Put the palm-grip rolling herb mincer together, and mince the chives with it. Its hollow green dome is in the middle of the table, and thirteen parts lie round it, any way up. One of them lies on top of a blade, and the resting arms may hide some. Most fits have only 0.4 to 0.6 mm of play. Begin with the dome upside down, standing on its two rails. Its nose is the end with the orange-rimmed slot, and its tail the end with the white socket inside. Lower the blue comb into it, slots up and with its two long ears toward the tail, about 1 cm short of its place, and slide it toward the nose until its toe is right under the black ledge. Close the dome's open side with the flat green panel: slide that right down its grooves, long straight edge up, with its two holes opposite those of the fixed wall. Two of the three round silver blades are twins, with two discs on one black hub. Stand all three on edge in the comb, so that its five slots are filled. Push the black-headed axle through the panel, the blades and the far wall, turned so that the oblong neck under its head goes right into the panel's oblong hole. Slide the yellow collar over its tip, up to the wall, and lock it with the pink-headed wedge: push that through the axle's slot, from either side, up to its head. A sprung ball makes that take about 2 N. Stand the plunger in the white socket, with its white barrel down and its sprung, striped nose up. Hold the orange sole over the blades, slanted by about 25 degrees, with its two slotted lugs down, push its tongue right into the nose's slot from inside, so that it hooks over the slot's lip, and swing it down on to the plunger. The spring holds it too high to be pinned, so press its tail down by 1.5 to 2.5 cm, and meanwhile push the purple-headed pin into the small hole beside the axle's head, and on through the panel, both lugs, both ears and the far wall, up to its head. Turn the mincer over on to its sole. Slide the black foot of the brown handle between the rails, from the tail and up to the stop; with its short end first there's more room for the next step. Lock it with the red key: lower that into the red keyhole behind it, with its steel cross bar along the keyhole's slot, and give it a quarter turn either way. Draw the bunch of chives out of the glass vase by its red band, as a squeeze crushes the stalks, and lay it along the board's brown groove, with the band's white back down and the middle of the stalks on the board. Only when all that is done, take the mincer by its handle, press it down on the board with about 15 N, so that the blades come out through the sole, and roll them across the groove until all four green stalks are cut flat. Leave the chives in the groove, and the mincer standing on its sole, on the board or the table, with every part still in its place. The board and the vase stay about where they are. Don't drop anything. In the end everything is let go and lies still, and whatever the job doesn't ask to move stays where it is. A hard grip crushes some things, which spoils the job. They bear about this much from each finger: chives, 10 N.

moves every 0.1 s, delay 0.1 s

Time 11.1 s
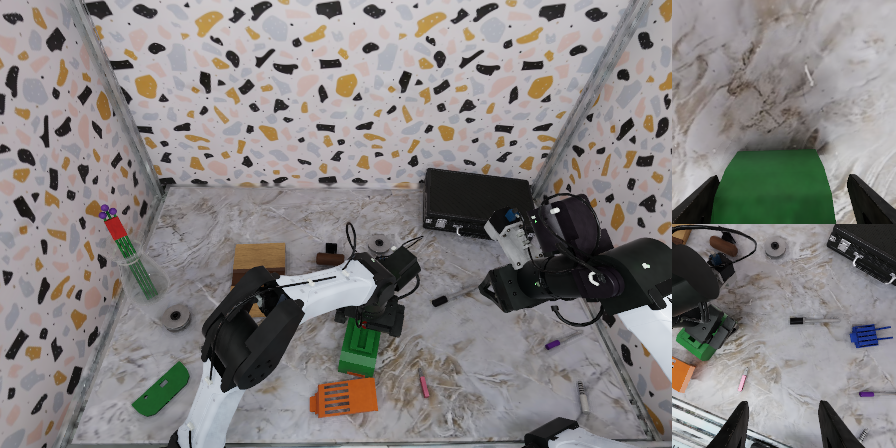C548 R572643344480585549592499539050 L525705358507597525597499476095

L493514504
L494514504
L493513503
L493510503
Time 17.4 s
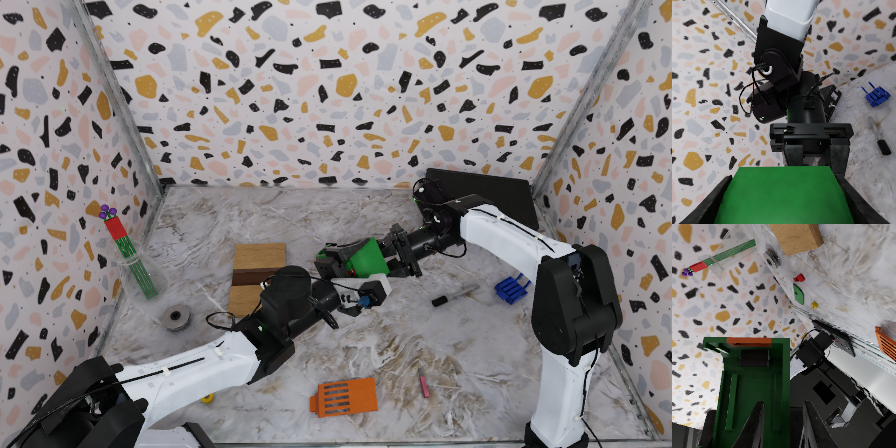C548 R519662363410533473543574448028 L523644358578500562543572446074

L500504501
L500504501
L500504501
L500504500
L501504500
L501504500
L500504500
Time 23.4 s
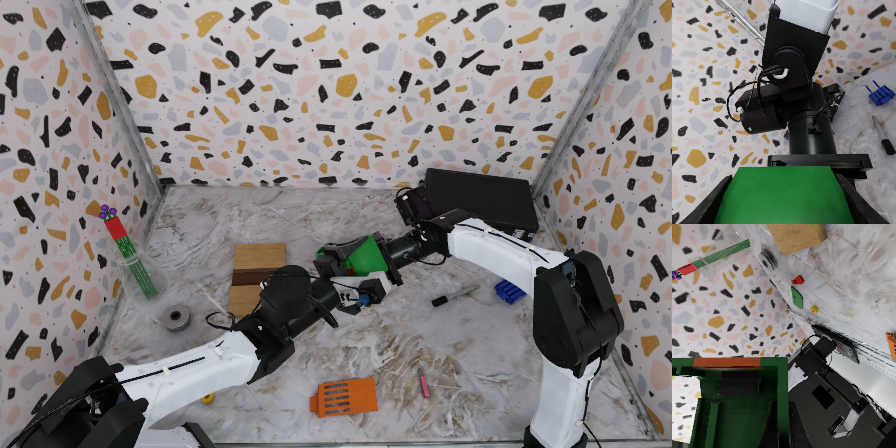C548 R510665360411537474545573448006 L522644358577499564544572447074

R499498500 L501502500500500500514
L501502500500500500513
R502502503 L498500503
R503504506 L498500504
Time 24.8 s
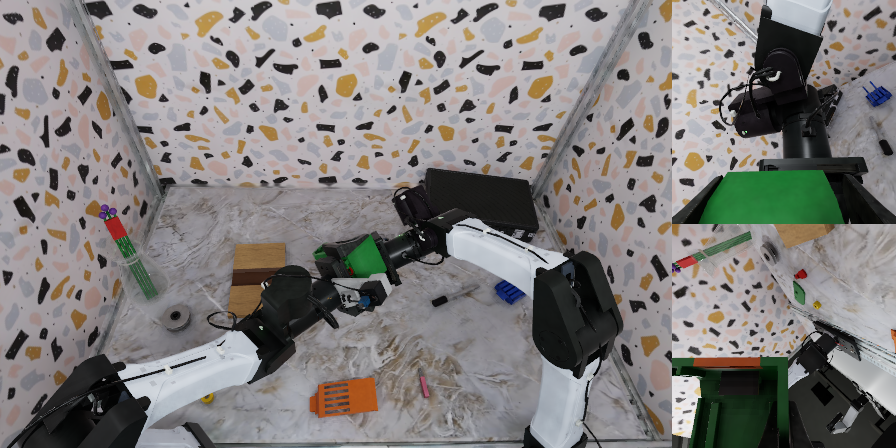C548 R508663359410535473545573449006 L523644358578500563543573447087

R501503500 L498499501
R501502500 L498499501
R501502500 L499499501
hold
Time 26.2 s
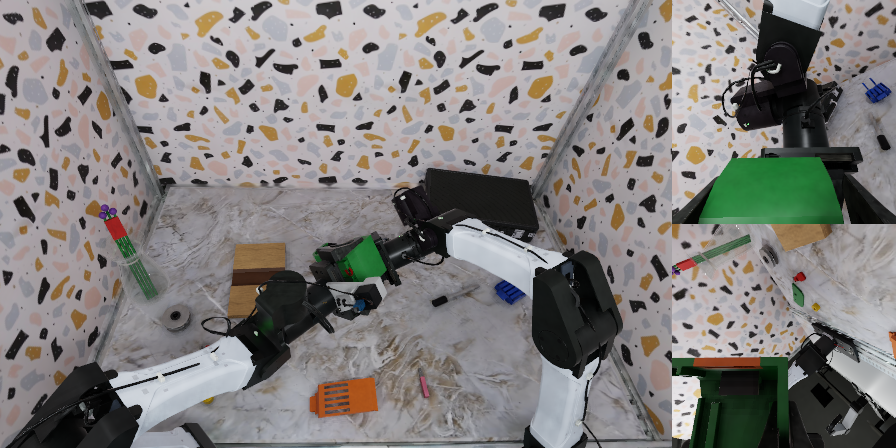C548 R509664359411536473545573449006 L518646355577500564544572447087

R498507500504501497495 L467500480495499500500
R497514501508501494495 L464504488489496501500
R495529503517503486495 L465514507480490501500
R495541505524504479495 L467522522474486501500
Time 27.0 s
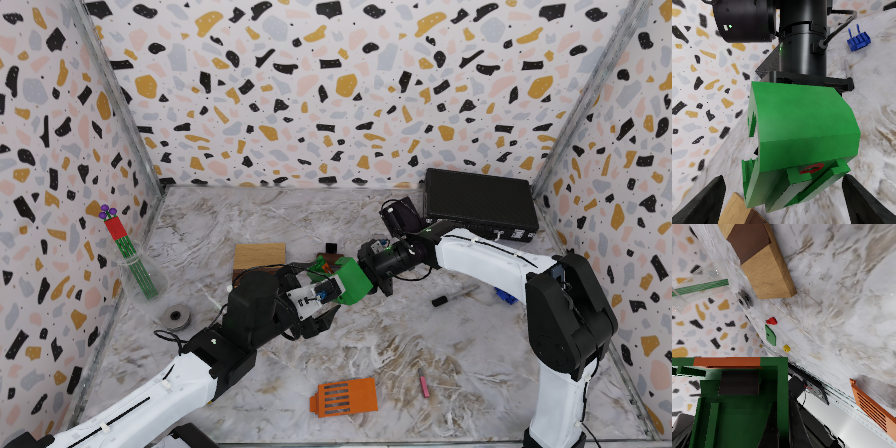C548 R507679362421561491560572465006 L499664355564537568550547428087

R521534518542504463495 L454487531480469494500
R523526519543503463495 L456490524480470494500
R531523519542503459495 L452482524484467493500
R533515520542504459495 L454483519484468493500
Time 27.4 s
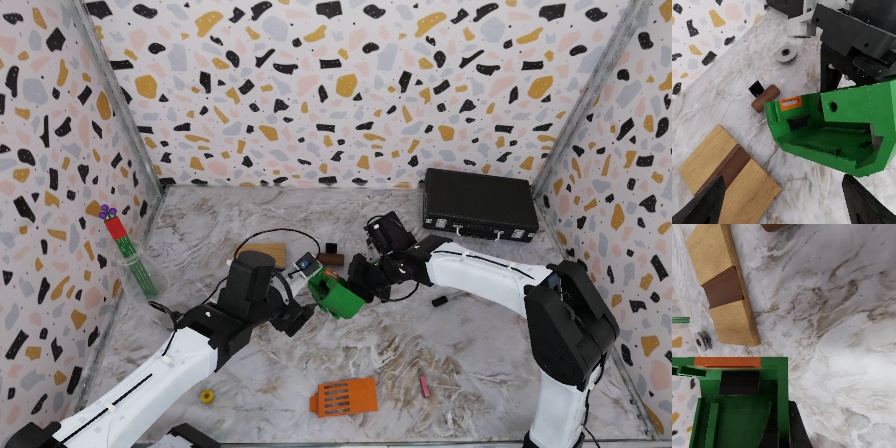C548 R510690366443580518580559488006 L485671360543560567570525433088

R534497525544504461495 L454495507480469495500
R536484529545505463495 L453506499476469496500
R536474528545506465495 L453506492476469497500
R535469526544507466495 L454503489477470498500
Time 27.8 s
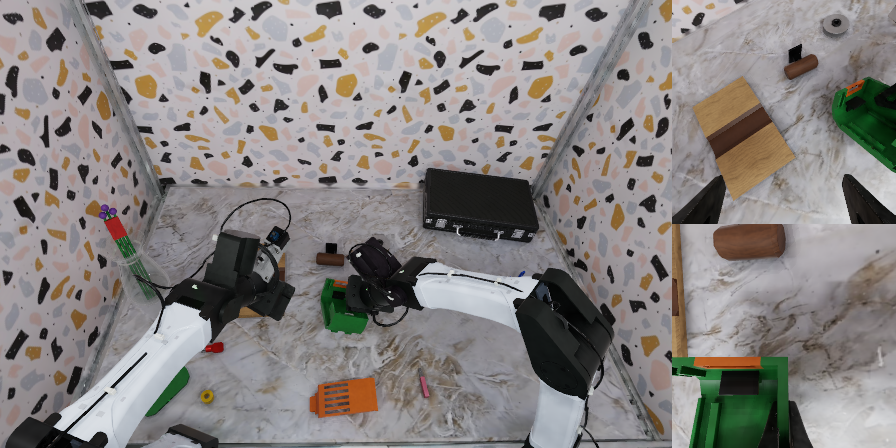C548 R518697368474586544596527504006 L472672362525574563589508455088

R527481521535507475495 L462498489483475498500
R519493518526506484495 L470495490487480499500
R513493515518506491495 L482493494493487500500
R508490513514505495495 L489490500498492500500
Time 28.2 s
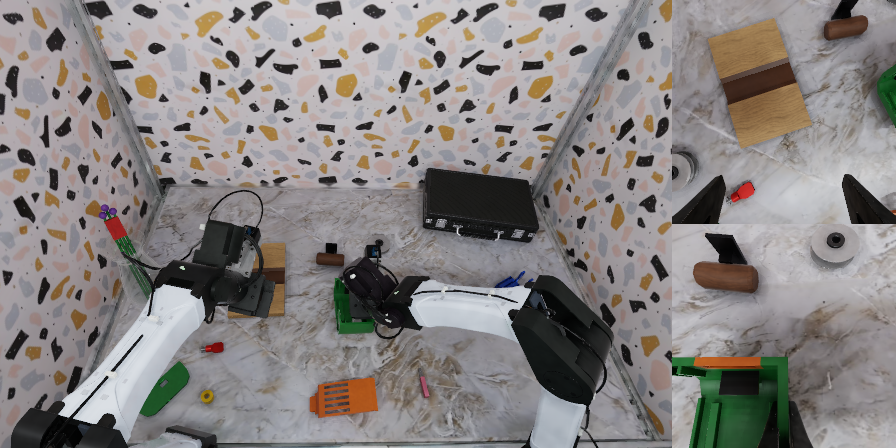C548 R524697371492576565600504508006 L461675357513586550597499477088

R505488511511505496495 L494488505502496500500
R506490508509504496495 L495486508504497501500
R507492506508504495495 L495485510505498501500
R507493506508504495495 L495485511506498501500
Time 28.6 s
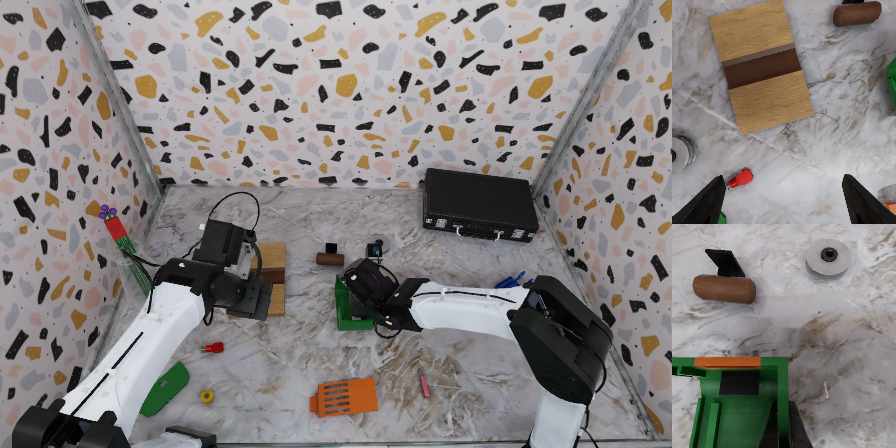C548 R524696373493573568600504507006 L460676356511588546598498481088

R506494505507503496495 L496487510505499501500
R505496503505503496495 L497492507504500501500
R505497502503502497495 L499495505
R503498502502502498495 L500497503
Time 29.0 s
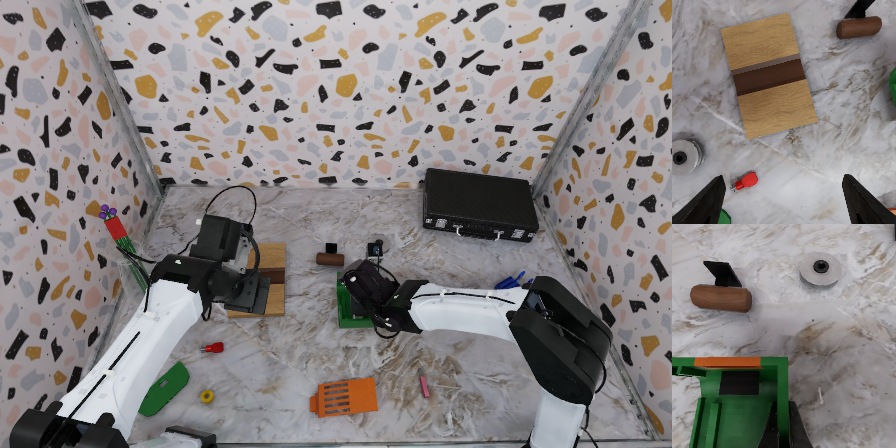C548 R525694374496570572600501505006 L459673357509587549599499483088

R502499501 L501497503
L501498502
L501498502
hold
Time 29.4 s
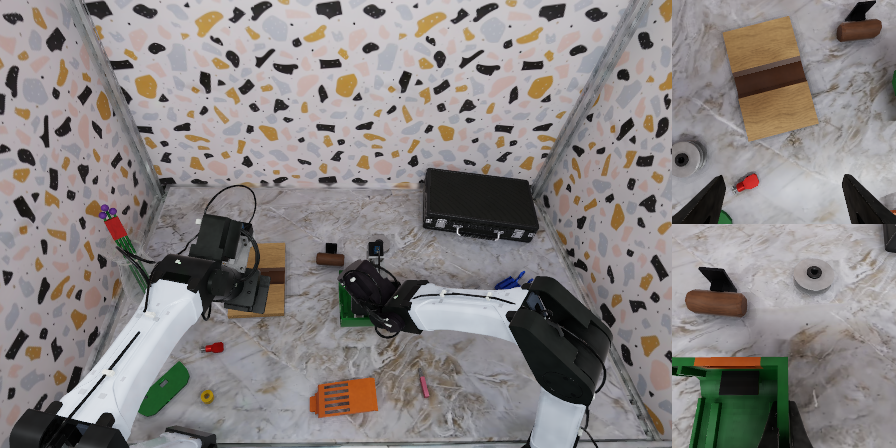C548 R526694374498568573600499503006 L459673358509586550598500482088

hold
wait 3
R499506499
R499511499
R499512499
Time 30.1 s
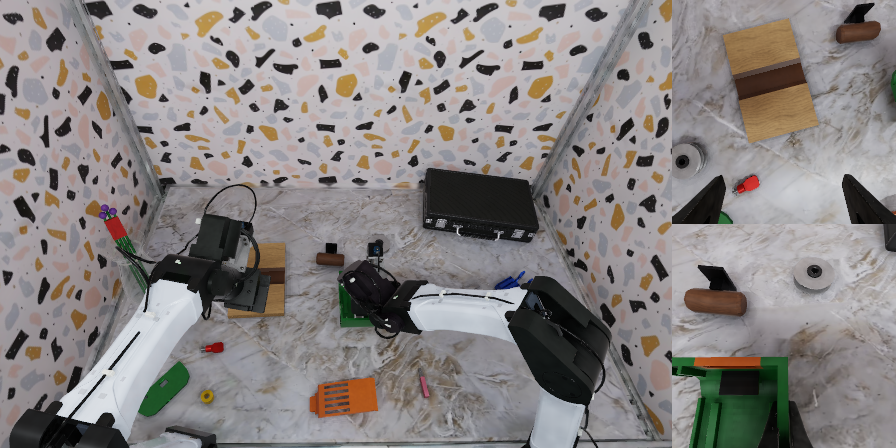C548 R526695374498569573600499504006 L459672358509586550598500482088

R499512499501500502495
R500511499
R499510500
R499510501
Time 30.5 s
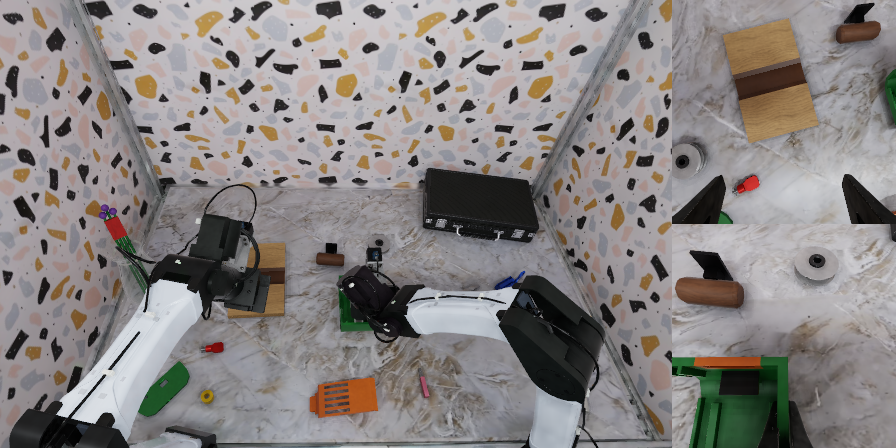C548 R526698374498569572600498504006 L459672358509586550598500482088

R499507501
R499507500
R499507500
R499506500
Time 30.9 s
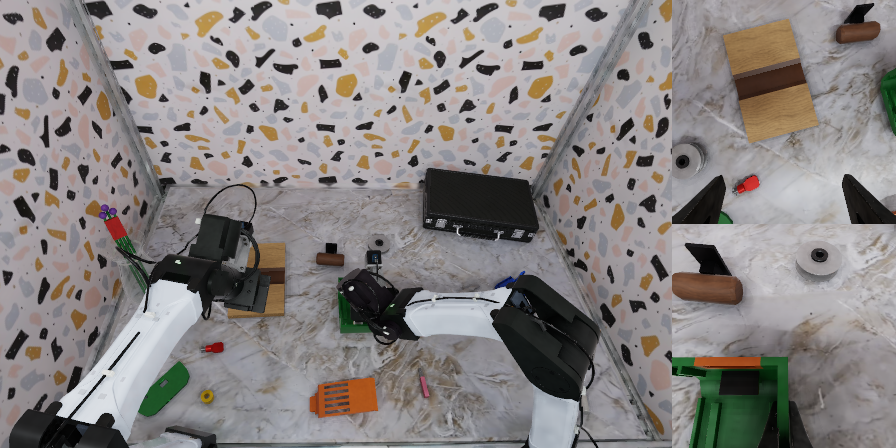C548 R526700374498569573600499504006 L459672358509586551598500482088

R501505500
R501503500
R501503499
R501503499
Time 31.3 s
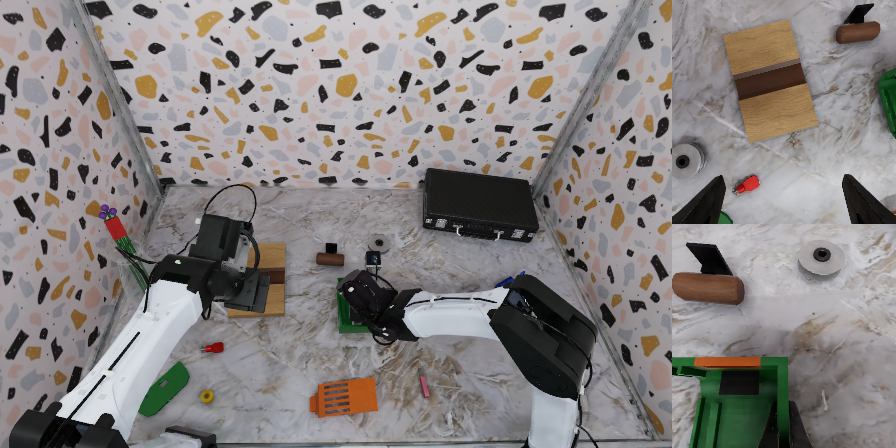C548 R525701374497568573600499504006 L459672358509586551598500482088

R502503499
R502503499
R502504498
R502504498
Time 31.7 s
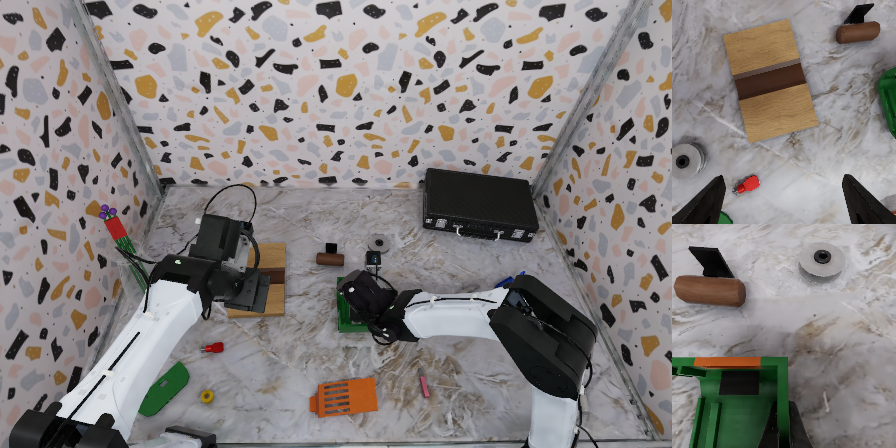C548 R525701374497567574600501504006 L459672358509586551598500482088

R503504498
R503504498
R503504497
R503504497
R501502499499500499524
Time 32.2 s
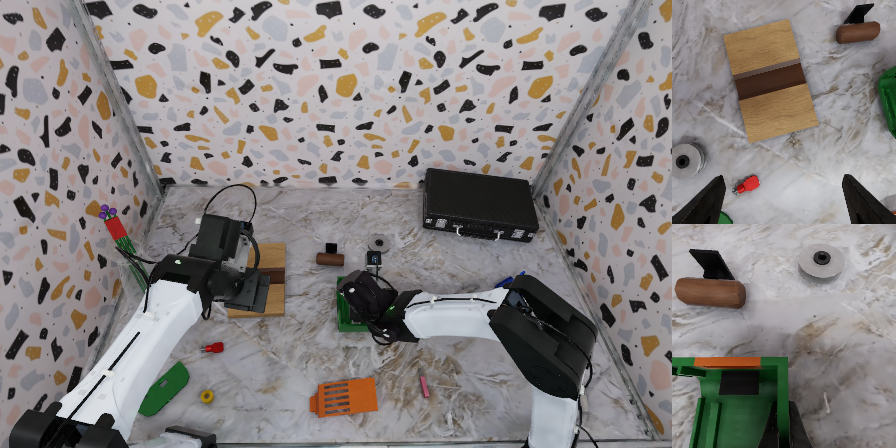C548 R525701375497567574600501503006 L459672358509586551598500482088

R500501500500500500524
R500501500500500500518
hold
R498498502
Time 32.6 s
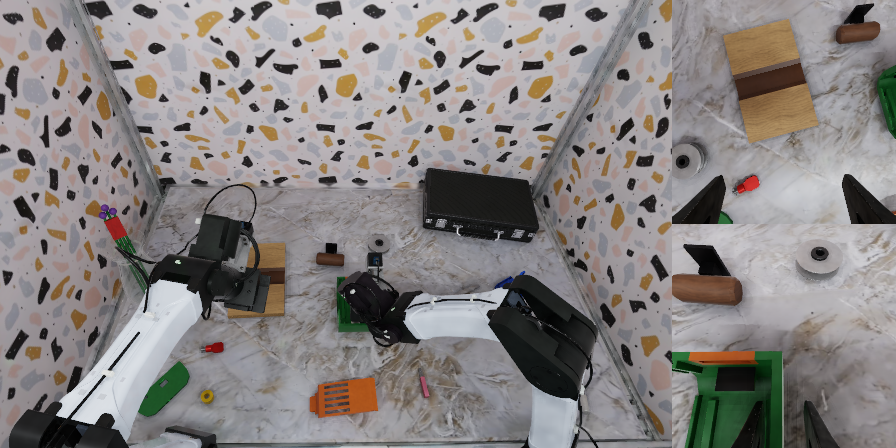C548 R526702374497567574600501503029 L459672358509586551598500482088

R497497502
R497497502
R498498502
R498497502
R498497502
R498497502
R498497502
R498497502
R498497502
R498498502
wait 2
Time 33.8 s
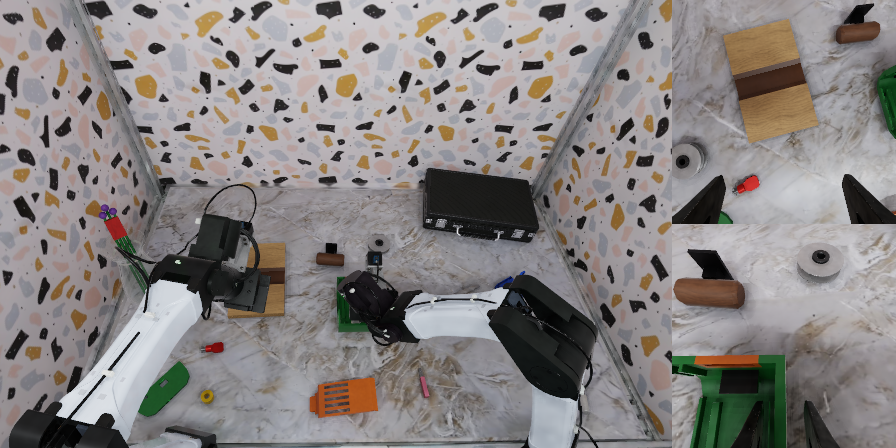C548 R525701374497567574600502503029 L459672358509586551598500482088

hold
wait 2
R500493491499500500540
R501485483499500500540
R501475472499500500530
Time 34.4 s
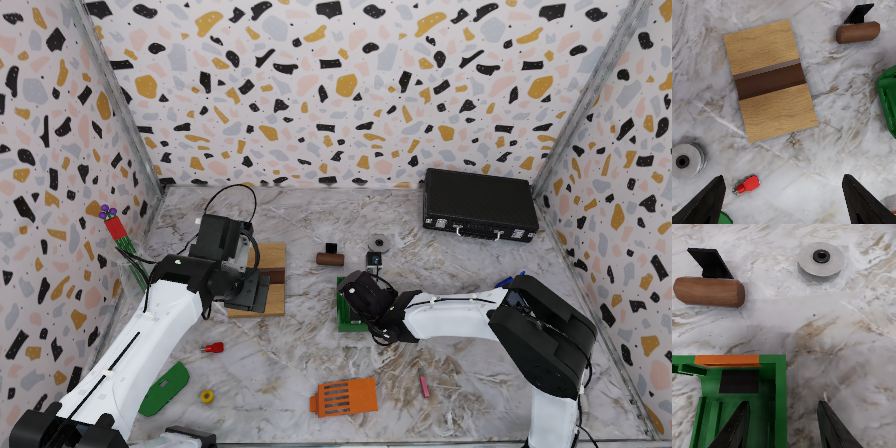C548 R525701374497567574600501503059 L459672358509586551598500482088

R502462465500500501511
R506441477501502501506
R512430491501504500500
R525430511498508499500
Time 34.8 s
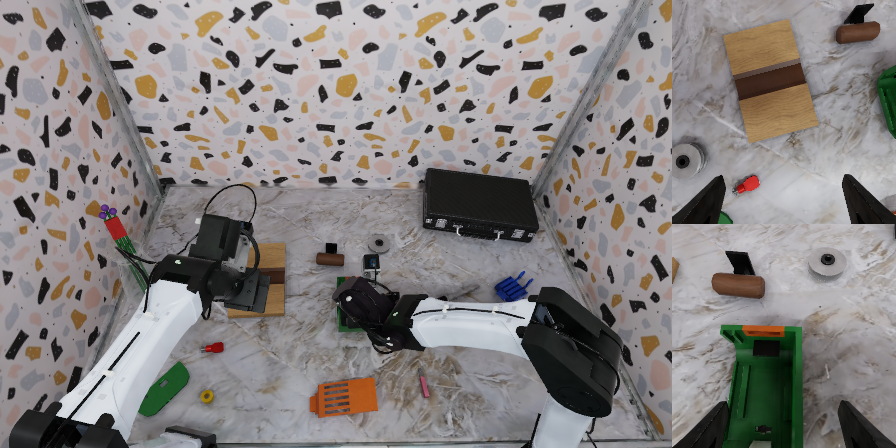C548 R522687366493567574600502507079 L459672358509586551598500482088

R538436523494511498500
R558465529488516496500
R567490526482517497500
R570510519478518498500
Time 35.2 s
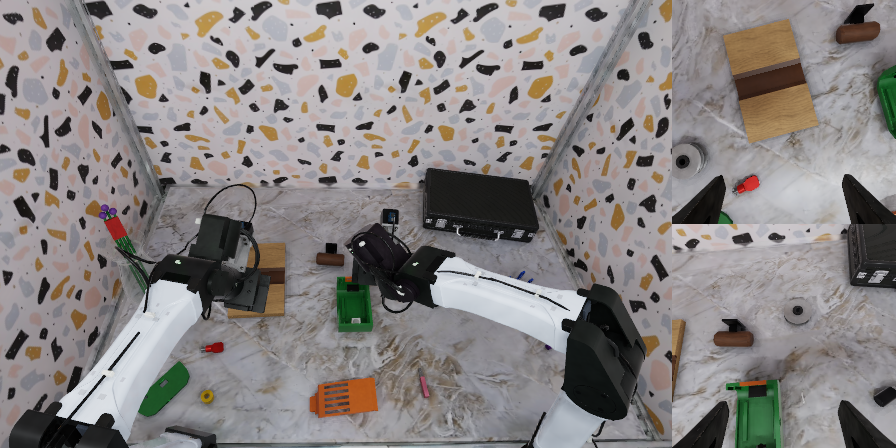C548 R532669377502568573600504494079 L459672358509586551598500482088

R568518515476518500500
R565518510476518502500
R564515506477518505500
R564511500478519507500
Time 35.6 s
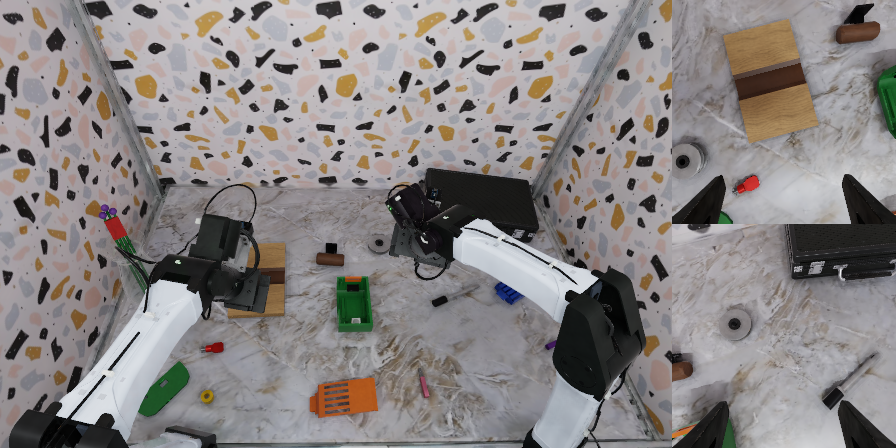C548 R557671388517582555595501469079 L459672358509586551598500482088

R563509497478520509500
R562509491478521510500
R561508487479521511500
R560507480479522512500
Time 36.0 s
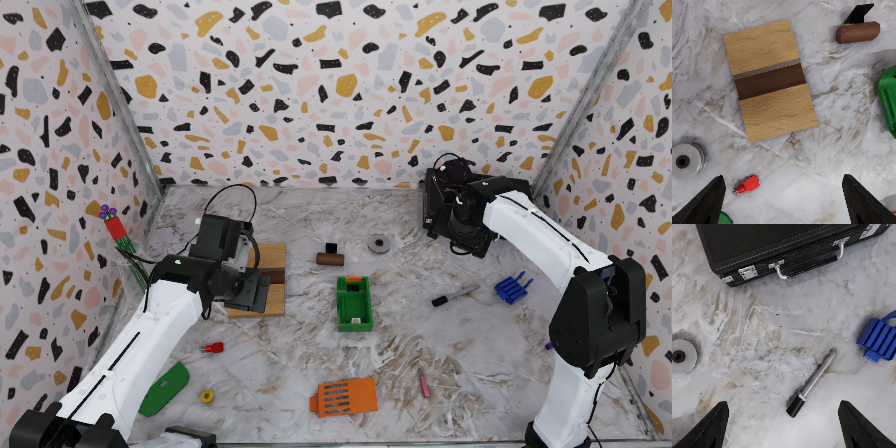C548 R577672392521590539586502450079 L459672358509586551598500482088

R559505477479522514500
R556503473480523515500
R554502469481524517500
R547515468482523517500
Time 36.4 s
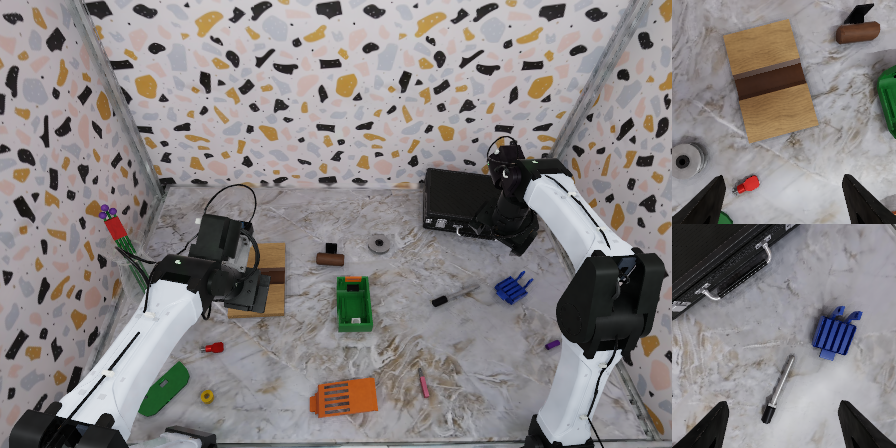C548 R600672390517596521571503429079 L459672358509586551598500482088

R541526469483522517500
R522550475486515514500
R506568481490509511500
R493566484493504507500
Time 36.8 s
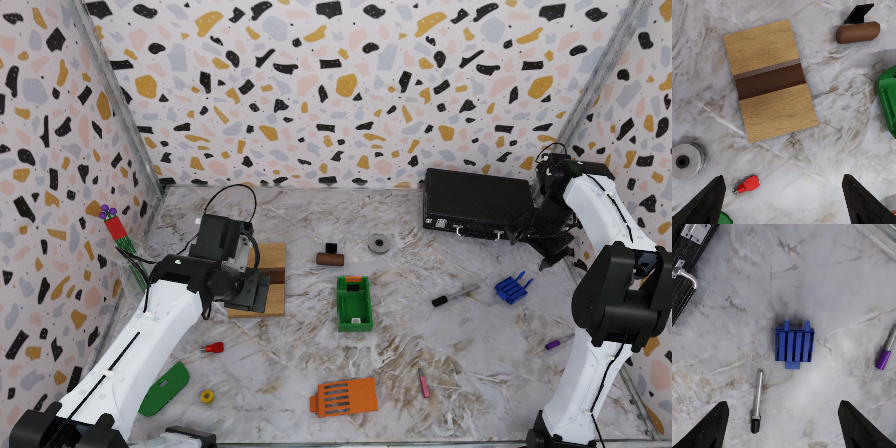C548 R616680384508599506553501415079 L459672358509586551598500482088

R489553493498502505500
R492527501502501503500
R494512502502501502500
R494505499
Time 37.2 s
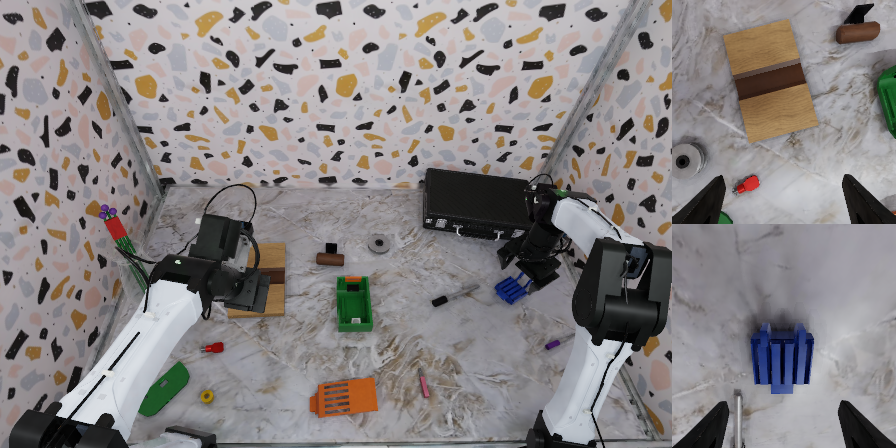C548 R615695382505600504552501415079 L459672358509586551598500482088

R493504494498501503500
R493505491497501503500
R493505490496501503500
R494504490496501503500
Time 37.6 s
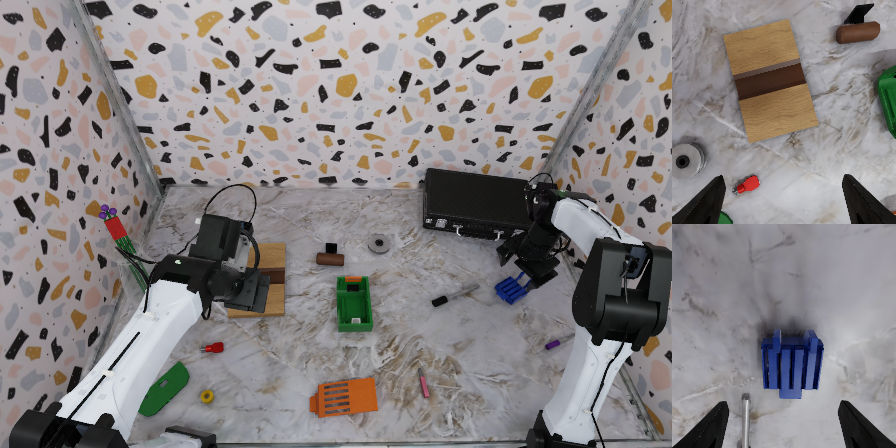C548 R615696383505600505552502415079 L459672358509586551598500482088

R496502492497501502500
R497501493
R499501495
R499499497
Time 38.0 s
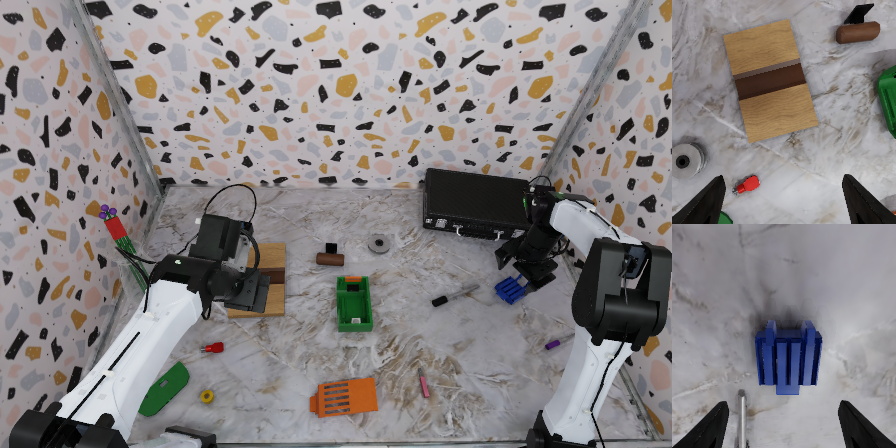C548 R614697381503600503551501414079 L459672358509586551598500482088

hold
hold
hold
hold
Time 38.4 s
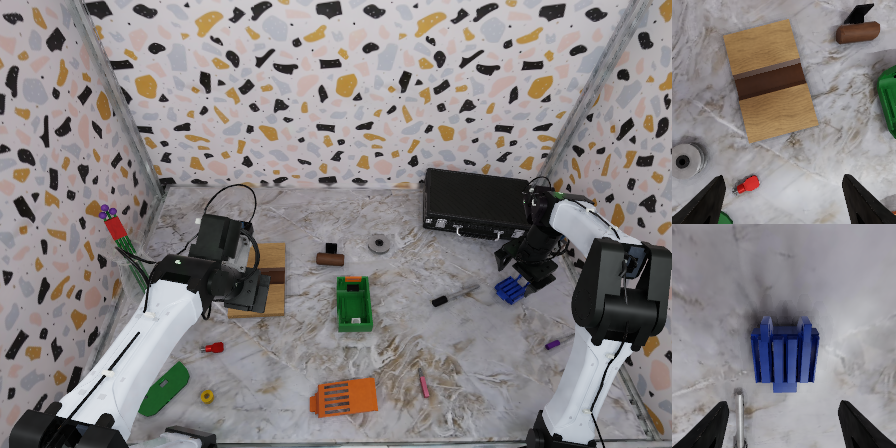C548 R613697380502600502551500414079 L459672358509586551598500482088

hold
R501508500
R501516499501499500500
R501516499
R501515503
R502513508504499500500
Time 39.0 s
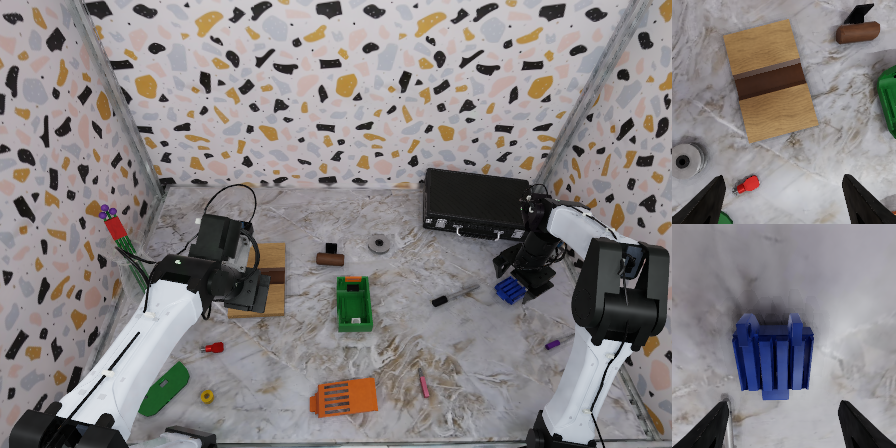C548 R613701378502600499551498414079 L459672358509586551598500482088

R502514508504499501500
R502514507503499501500
R502513506
R502513505
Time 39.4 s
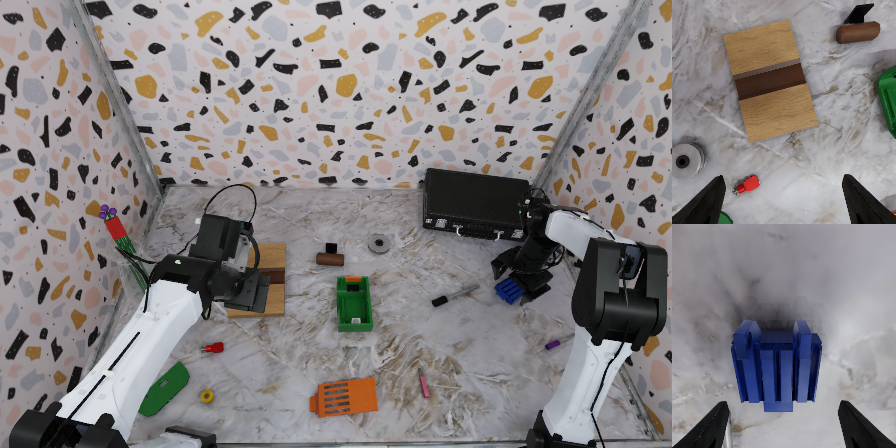C548 R613704379501600501551501414079 L459672358509586551598500482088

R502515504
R502516504
R502515504
R502512504
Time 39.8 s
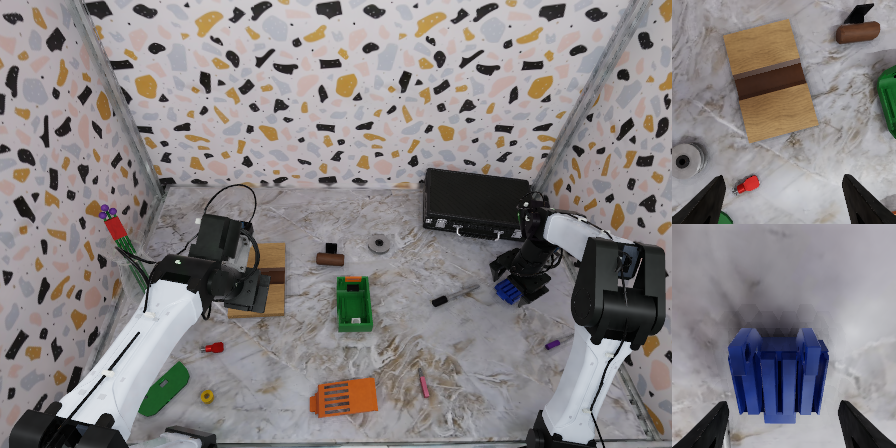C548 R613706379501600502551501414079 L459672358509586551598500482088

R502509504
R502507503
R502507503
R502507502
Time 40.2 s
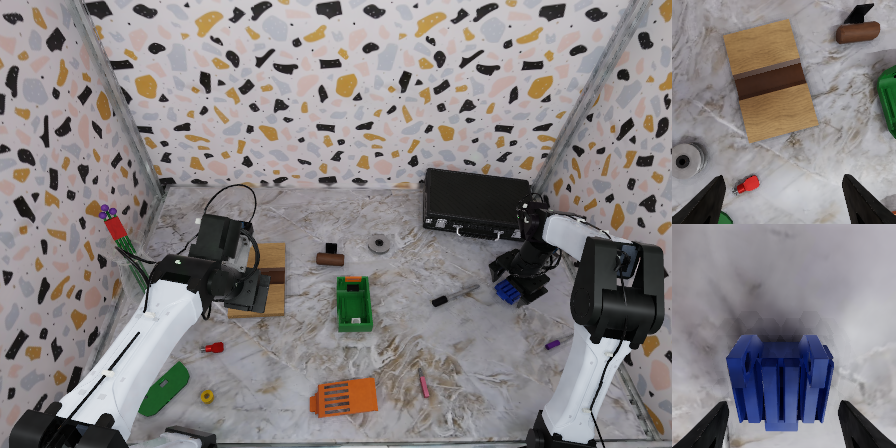C548 R613707379501600502551501414079 L459672358509586551598500482088

R502507502
R502506502
R501504501
hold
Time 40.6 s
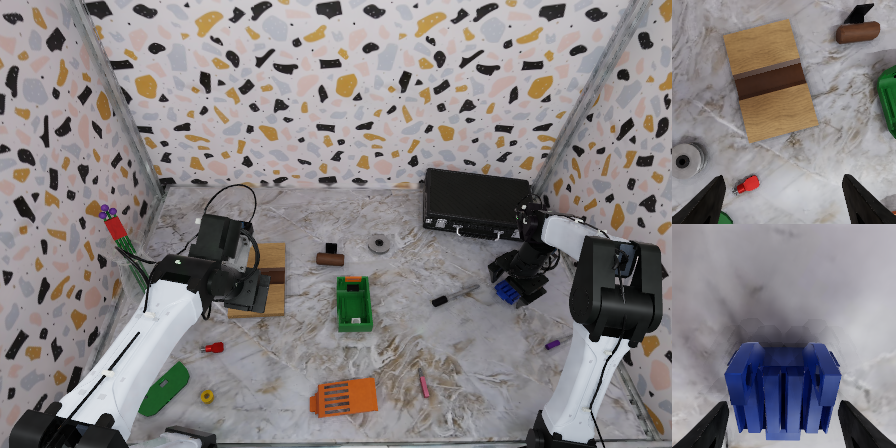C548 R613709380501600502552501414079 L459672358509586551598500482088

hold
hold
hold
R500499500500500500460
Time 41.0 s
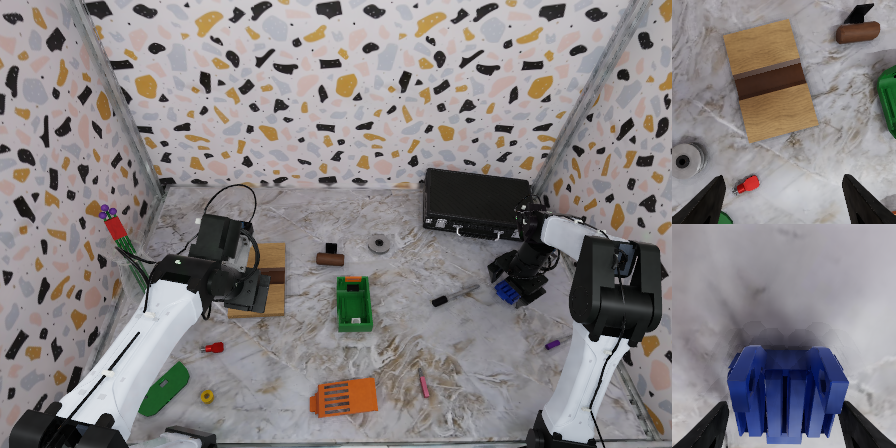C548 R613709380501600503552502415079 L459672358509586551598500482088

R500499500500500500460
R500499500500500500460
R500499500500500500460
R501499500500500500460
